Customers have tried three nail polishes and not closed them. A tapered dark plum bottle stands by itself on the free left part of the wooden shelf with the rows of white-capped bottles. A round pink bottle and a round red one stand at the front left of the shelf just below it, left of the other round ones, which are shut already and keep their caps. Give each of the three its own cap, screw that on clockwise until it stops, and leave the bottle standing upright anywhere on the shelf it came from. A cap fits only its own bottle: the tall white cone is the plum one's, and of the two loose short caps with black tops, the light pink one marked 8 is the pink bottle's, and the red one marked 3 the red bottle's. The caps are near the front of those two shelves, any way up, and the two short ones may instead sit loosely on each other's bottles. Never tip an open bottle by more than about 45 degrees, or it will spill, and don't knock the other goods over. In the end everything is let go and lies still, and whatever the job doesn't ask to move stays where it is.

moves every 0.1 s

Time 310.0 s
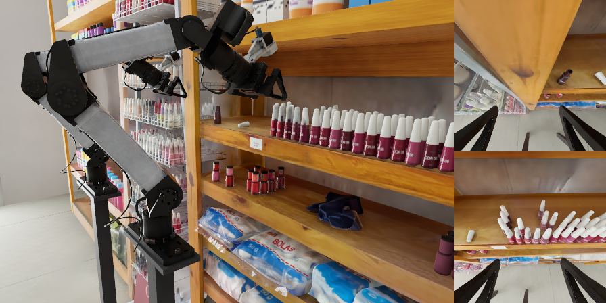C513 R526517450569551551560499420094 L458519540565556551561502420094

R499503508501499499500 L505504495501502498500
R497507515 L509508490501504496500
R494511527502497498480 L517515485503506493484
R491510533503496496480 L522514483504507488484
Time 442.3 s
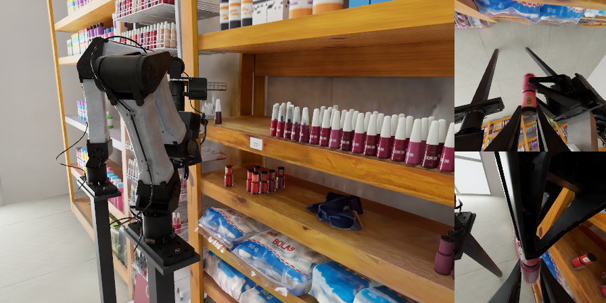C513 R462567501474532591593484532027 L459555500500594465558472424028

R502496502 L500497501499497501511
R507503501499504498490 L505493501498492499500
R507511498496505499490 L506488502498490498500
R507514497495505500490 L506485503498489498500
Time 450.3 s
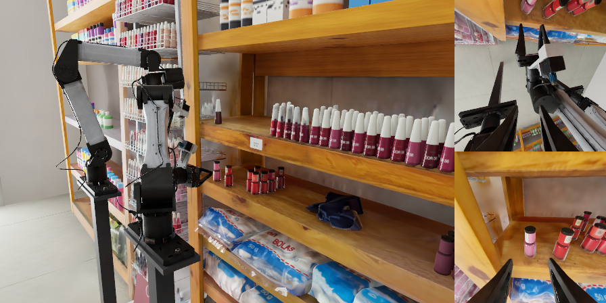C513 R483587527574507567567498426056 L448550516520595474560467427034

hold
hold
hold
hold
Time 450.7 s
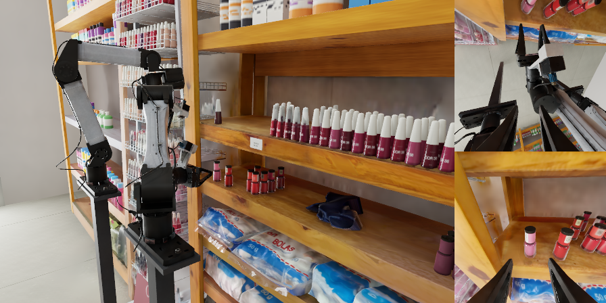C513 R483587527574507567567498426056 L448550516520595474560467427034

done
